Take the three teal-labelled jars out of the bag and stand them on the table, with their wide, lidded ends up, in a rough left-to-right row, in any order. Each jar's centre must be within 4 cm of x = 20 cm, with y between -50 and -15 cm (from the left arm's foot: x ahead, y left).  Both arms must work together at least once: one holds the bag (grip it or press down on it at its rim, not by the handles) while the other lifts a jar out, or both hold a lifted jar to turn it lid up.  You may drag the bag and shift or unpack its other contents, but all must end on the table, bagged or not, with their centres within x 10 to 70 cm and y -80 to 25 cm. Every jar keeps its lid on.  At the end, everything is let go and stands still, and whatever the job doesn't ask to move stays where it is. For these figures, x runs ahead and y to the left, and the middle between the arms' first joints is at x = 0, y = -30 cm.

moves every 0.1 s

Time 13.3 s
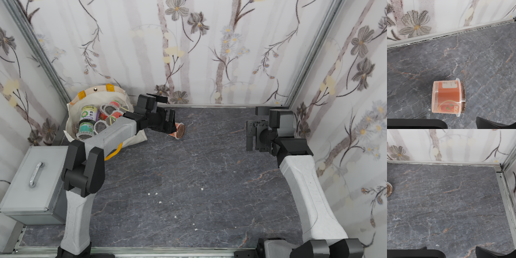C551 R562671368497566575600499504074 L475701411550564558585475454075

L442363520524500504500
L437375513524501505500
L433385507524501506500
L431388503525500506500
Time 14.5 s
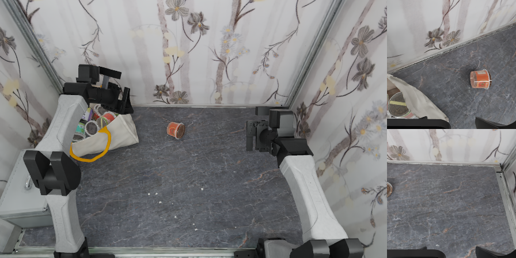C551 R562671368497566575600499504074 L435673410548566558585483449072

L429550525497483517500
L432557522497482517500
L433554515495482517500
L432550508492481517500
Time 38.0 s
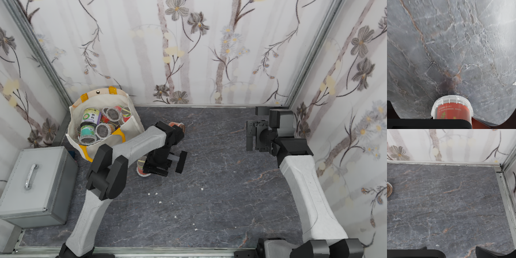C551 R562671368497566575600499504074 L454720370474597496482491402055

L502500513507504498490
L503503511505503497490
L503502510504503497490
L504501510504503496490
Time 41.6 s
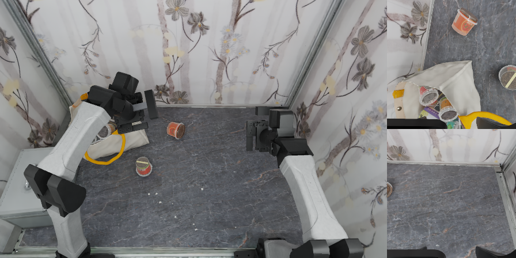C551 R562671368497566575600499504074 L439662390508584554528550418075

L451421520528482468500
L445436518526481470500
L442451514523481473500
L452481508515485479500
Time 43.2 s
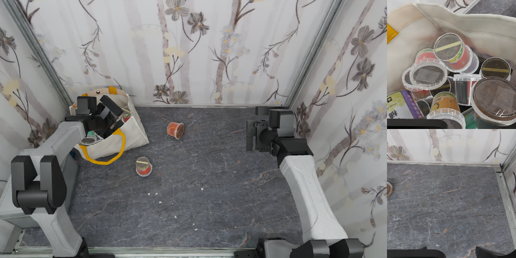C551 R562671368497566575600499504074 L411697404517573566575534443074

L498479504506501500500
L498479504506501500500
L498479504506501501500
L498479504506501501500
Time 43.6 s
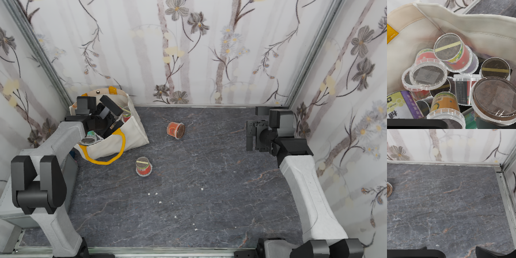C551 R562671368497566575600499504074 L411697404517573566575534443074

L498480504506500501500
L498480503506500501500
L498481503505500501500
L499484502504500501500
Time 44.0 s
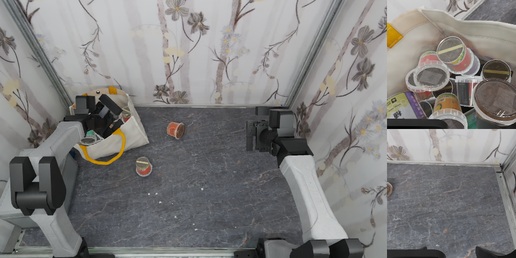C551 R562671368497566575600499504074 L411695404517571568575535444074

L499488502503500501500
L499493502
L499495502
L499496502
L499496502
L499496502
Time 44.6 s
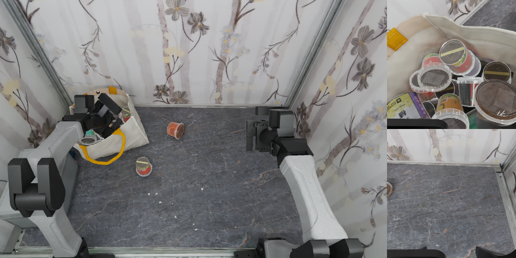C551 R562671368497566575600499504074 L411693404517570569574537444074

L499497502
hold
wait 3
L497507500
L494513501
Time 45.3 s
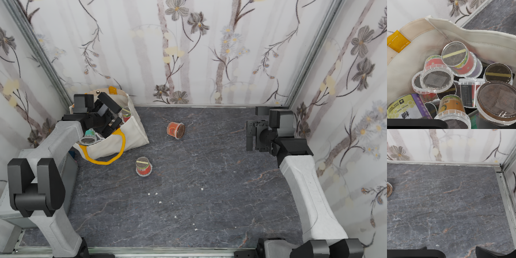C551 R562671368497566575600499504074 L411692405517569571575538445074

L492518502
L493527500497501500500
L496535498495501499500
L499542497493502499500
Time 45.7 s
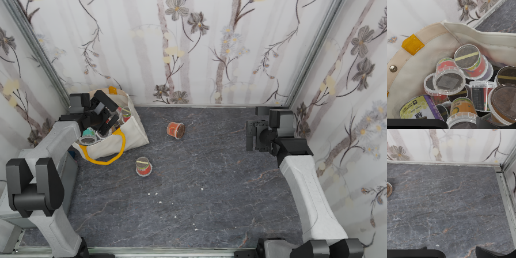C551 R562671368497566575600499504074 L407690408515564575575542449074

L500547496492502498500
L501551497491502498500
L502548494490502498500
L503543493490502498500
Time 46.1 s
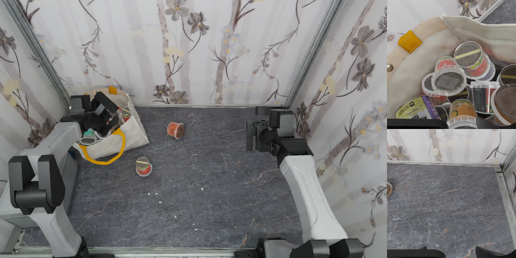C551 R562671368497566575600499504074 L407693410516564575575542448074

L503539492491501499500
L503539492491501499500
L503539492491501499460
L502539492491501499460
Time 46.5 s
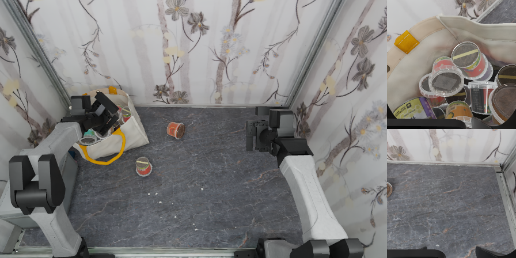C551 R562671368497566575600499504074 L408694409519565574574540446049

L501535493492500500460
L496530494493498501462
L493528494493497502483
L492529493493497503500
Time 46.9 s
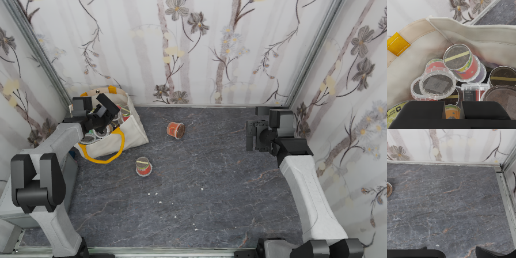C551 R562671368497566575600499504074 L410696410522564574573539444000

L492526492493497503500
L492525491493496502500
L492524491493496502500
L492524491492496502500
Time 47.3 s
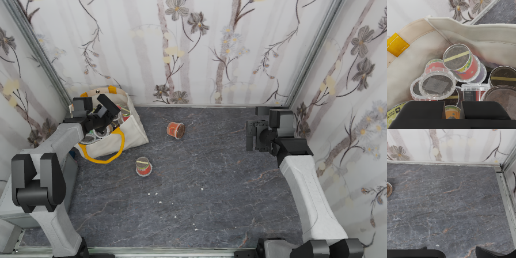C551 R562671368497566575600499504074 L410696410522564574573540444000

L492524491492496502500
L492524491493496502500
L492524491493496502500
L492524491492496502500
L492524490492496502500
L492523491493496502500
L492523491492496502500
L492524491492496502500
L492523491493496502500
L492523491492496502500
L492524490492496502500
L500500500500500500500
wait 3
L500498497499500500540
L500494495499500500540
L499492491495497501540
L499487491493495502540
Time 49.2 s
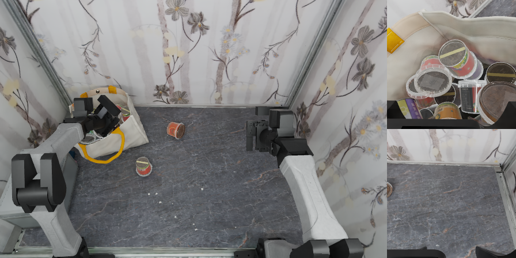C551 R562671368497566575600499504074 L410698408521568570573537442054

L498484496496495502526
L497484501500496501514
L502482506503498499500
L505481506504499498500
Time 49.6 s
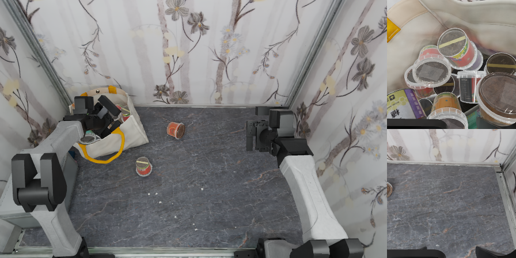C551 R562671368497566575600499504074 L408699406516573567573537443075

L506480506504500498500
L507480506504500497500
L507481507505501497500
L506483507505501498500
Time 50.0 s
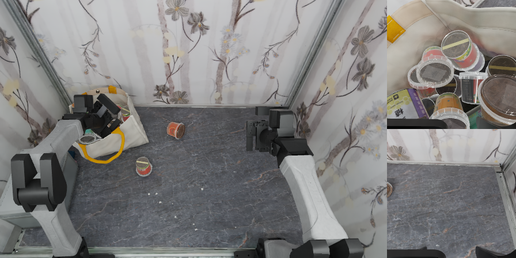C551 R562671368497566575600499504074 L407697406515572567575536444075

L504488504503501499500
L503489503503501499500
L502491502
L502495500
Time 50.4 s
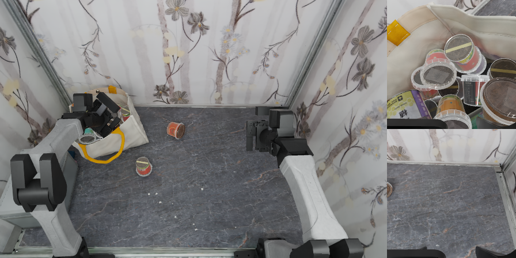C551 R562671368497566575600499504074 L408695407515571568575537445075

L502495500
L502495500
L501495500
L501495500
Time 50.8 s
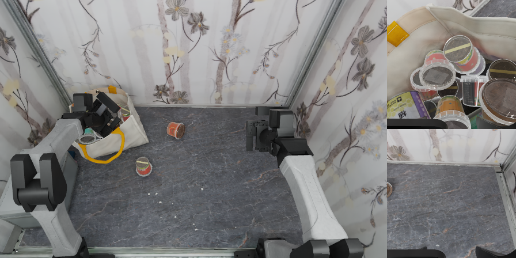C551 R562671368497566575600499504074 L408695407516571568575536445075

L500495500
L500495500
L500496500
L500498500
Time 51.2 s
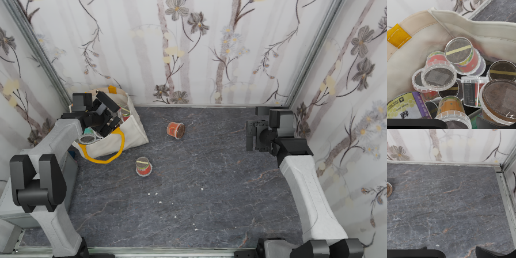C551 R562671368497566575600499504074 L408694407516570569575537445075

hold
hold
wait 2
L499504499500503501500
L497507498501506503500
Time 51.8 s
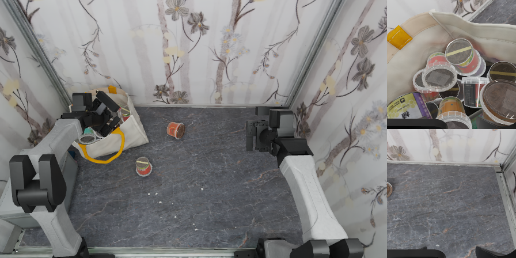C551 R562671368497566575600499504074 L408693408517569570574538445075

L497510497501509504500
L497515494500512505500
L495519492499512505500
L492519492499512506500
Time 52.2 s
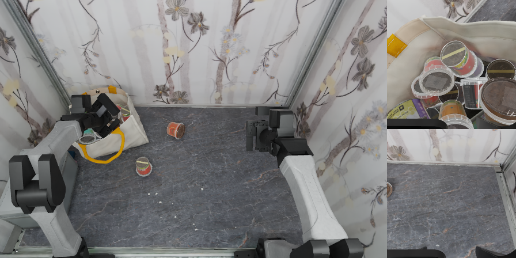C551 R562671368497566575600499504074 L408695408522568570567542439075

L493519492499512506500
L493517493499513506500
L493518493499512505500
L493519493500511505500
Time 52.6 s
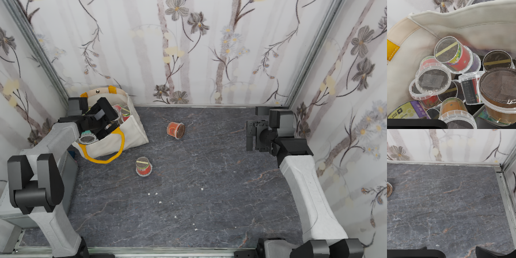C551 R562671368497566575600499504074 L407697408526567569558546433075

L493522493499508504500
L493523494497506503500
L494519495497504502500
L495518495497502501500
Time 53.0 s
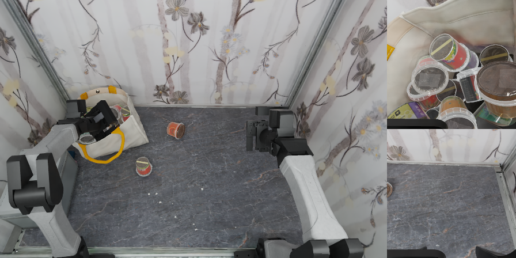C551 R562671368497566575600499504074 L406698407529567568554548431075

L495518495496501501500
L495519495496500501500
L494519495496500501500
L494519495496500501500
L495518495496500501500
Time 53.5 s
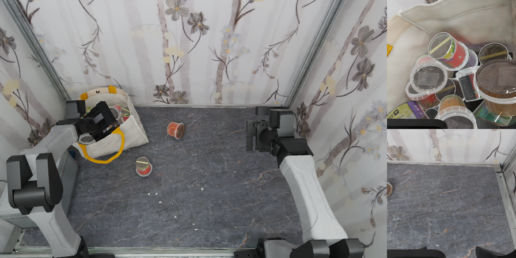C551 R562671368497566575600499504074 L406699407529567568553548430075

L497515496497500501500
L499512498
L500510499
L500508499
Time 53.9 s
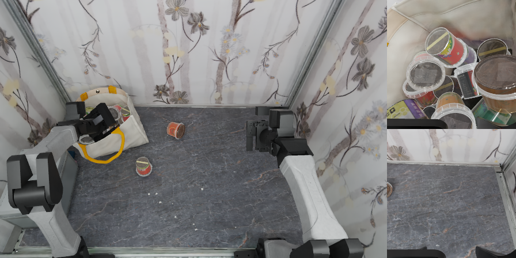C551 R562671368497566575600499504074 L405701406529568568553548430075

L500507499
L500506499
L500506499
L500506499
L500505499
L500505499
L500504499
L500504499
L500504499
L500503499
L500503499
L500503499
L500503499
L500503499
L500503499
L500503499
L500503499
L500503499
L500502499
L500502499499500500460
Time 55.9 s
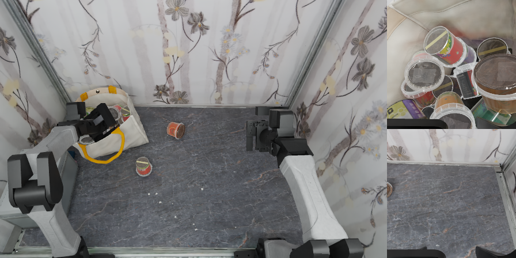C551 R562671368497566575600499504074 L405702407529568567553547429070

L500502499499500500460
L500501499499500500460
L500501498499500500460
L500501499499500500460
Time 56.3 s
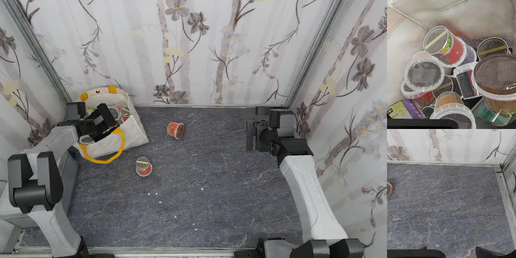C551 R562671368497566575600499504074 L405702407529568567553547429065

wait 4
L501491497
L503481496
L505468497
L508455499502500498490
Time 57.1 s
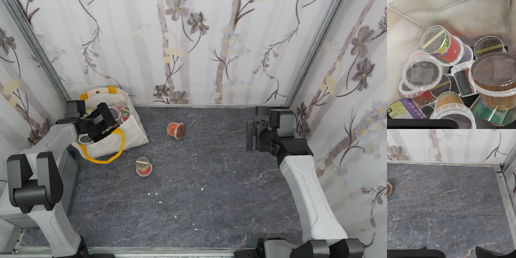C551 R562671368497566575600499504074 L405701405529572563551544426065

L511438503504500498490
L514424507507500497490
L519408509511501497490
L523397511514502496490
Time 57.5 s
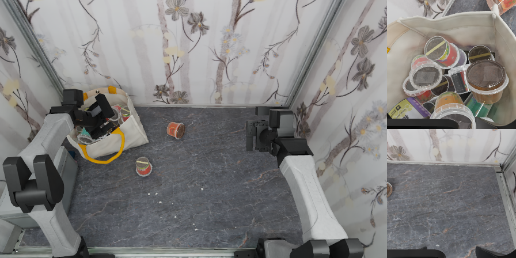C551 R562671368497566575600499504074 L408689402531576557552536423065

L527394504515502496490
L531395499515502495490
L536402489515502493490
L539405485516501491490
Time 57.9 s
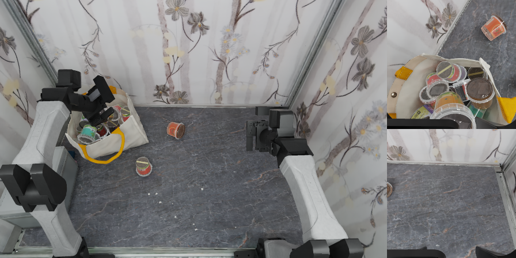C551 R562671368497566575600499504074 L416668400534574558552536422065

L545412476514499489490
L550410469514497486490
L557416463510492484490
L560423459505488482490
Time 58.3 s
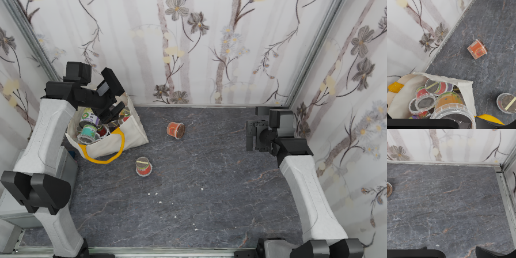C551 R562671368497566575600499504074 L432657392540573556556528422065

L560445461497482482490
L558466465491478482490
L552491474487475486490
L549513483483475489490
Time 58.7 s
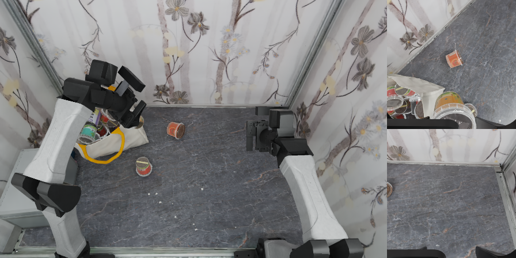C551 R562671368497566575600499504074 L452656380539579548570508429065

L543527489483476493490
L540529492485478495490
L537529492488481498490
L536533491487484499490
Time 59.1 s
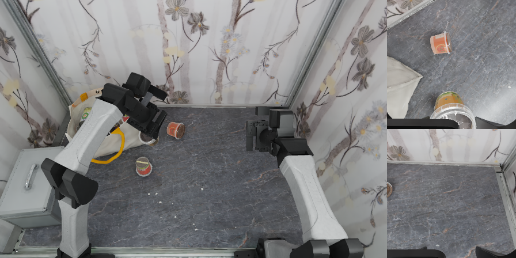C551 R562671368497566575600499504074 L464673377529590533582495443065

L535539491487488501490
L534542491488491502490
L531542492490495502490
L530542490490497502490
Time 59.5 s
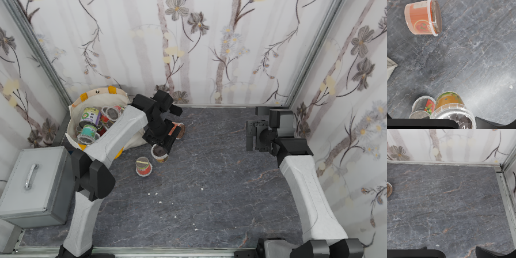C551 R562671368497566575600499504074 L473695373519597515586491449065

L526538492492498501490
L523535493494498499490
L519525497498499497490
L516516501502499496490
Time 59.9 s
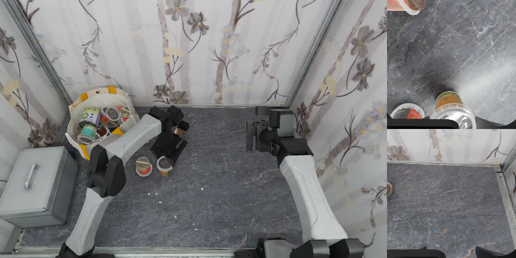C551 R562671368497566575600499504074 L476712369512599503587491451065

L515507502504499494490
L514502503505499494490
L514504503504499494490
L514507503504499495490
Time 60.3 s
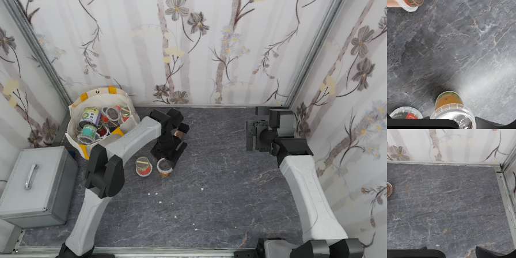C551 R562671368497566575600499504074 L476714369513599504587491451065

L514507503503499495490
L514506503503499495490
L514507503502499496490
L514507503502499496490
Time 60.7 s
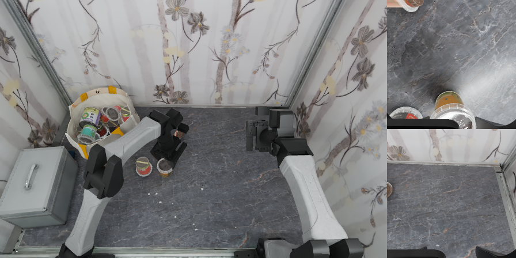C551 R562671368497566575600499504074 L476714369513599505587491451065

L514507504502499496490
L514506504502499496490
L514506504502499496490
L514506504502499496490
L514506504502499496490
L514506504502499496490
L514506504502499496490
L515506504502499496490
L515506504502499496490
L509504502502499496514
L503501501502499496510
L504501501502499496510
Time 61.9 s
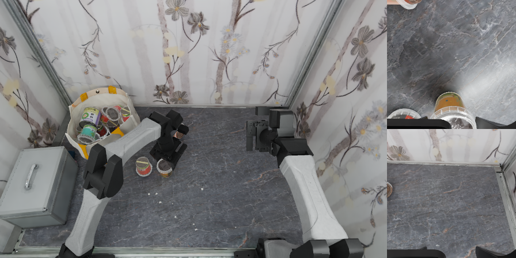C551 R562671368497566575600499504074 L475717368512599503587491451073

L505495502503499495500
L509477508506499494500
L510465509506499493500
L508450514508499492500
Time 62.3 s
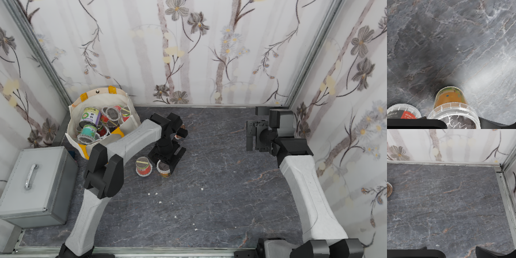C551 R562671368497566575600499504074 L474716366510599499587491451075

L508441521512498491500
L499431528517496490500
L489425531520494490500
L480416533524493490492
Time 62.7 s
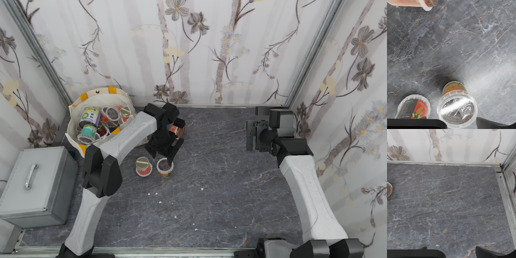C551 R562671368497566575600499504074 L471706370512599504589491454071

L474404534528493490492
L471395532533493491500
L468394529535493492500
L464398527536492495500
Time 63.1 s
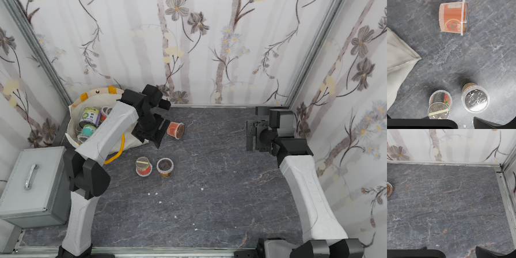C551 R562671368497566575600499504074 L461686378513596525592498460066

L461402527538492498500
L457406528540491502500
L453408526540490506500
L446416525537487511500
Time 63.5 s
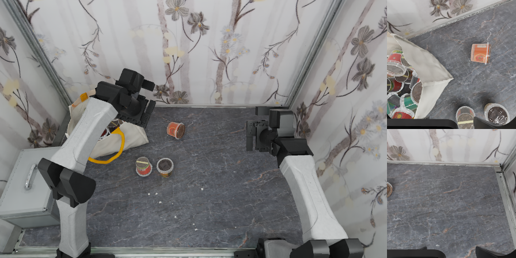C551 R562671368497566575600499504074 L449666388505583556594514470066

L441425526535485514500
L435439529530482518500
L430448528525480520500
L426458525519478521500
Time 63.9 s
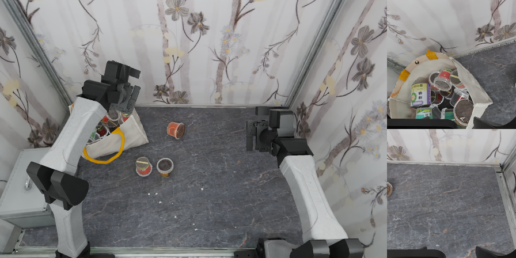C551 R562671368497566575600499504074 L430655400480565573593537493066

L425470523513477522500
L432494518504478521500
L440508515498480519500
L456520509495486514500
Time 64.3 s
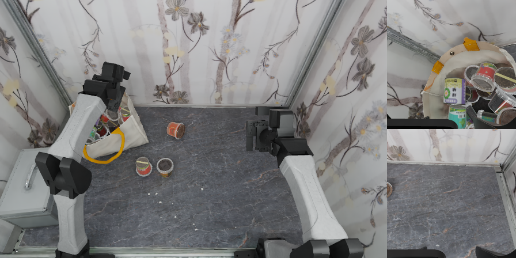C551 R562671368497566575600499504074 L409664406450561562581559507066

L468526506494490509500
L479532502493494505500
L486540501491496503500
L488545499491498501500
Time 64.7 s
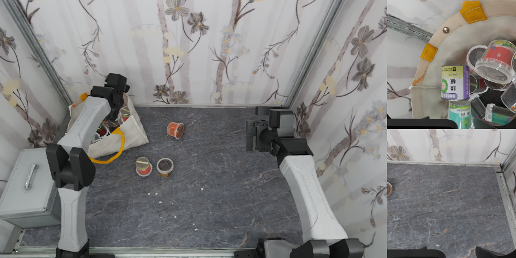C551 R562671368497566575600499504074 L402682405441566547575566502066

L489544499492498500500
L486530500498499499500
L484518504503499498500
L489500504505500497500
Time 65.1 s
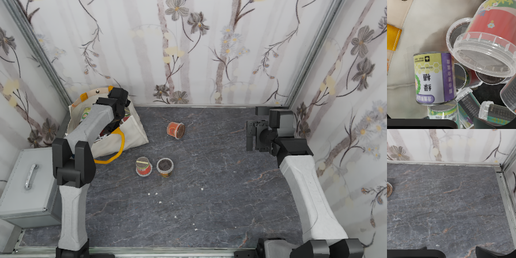C551 R562671368497566575600499504074 L397699403438569537573568495066

L495487506507501497500
L502481509509501496500
L504481508509501496500
L504480508509501496500
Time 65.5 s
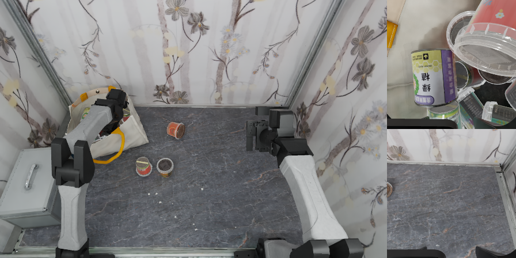C551 R562671368497566575600499504074 L395700403438569536573568495066

L504480508509501496500
L504480506508501496500
L503481504506501497500
L502482503506501498500
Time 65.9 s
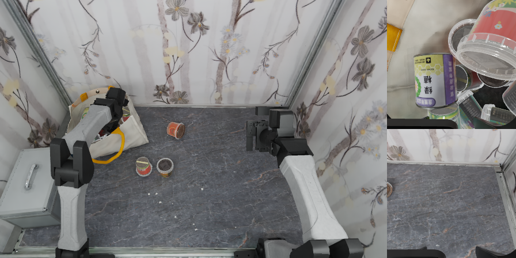C551 R562671368497566575600499504074 L396698404440570540575566497066

L500486502504500499500
L500492501
hold
hold
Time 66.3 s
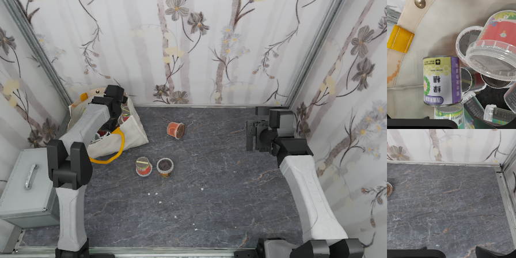C551 R562671368497566575600499504074 L396695405441569542575566499066

hold
hold
hold
L499502501
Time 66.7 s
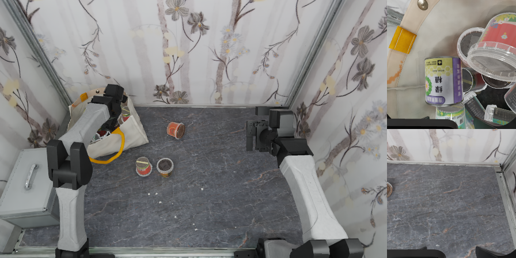C551 R562671368497566575600499504074 L397694405441569542576566499066

L499504500
L499505500
L499505500
L499505500
L495509498
L491513497
L488517495
L487518491498500500500
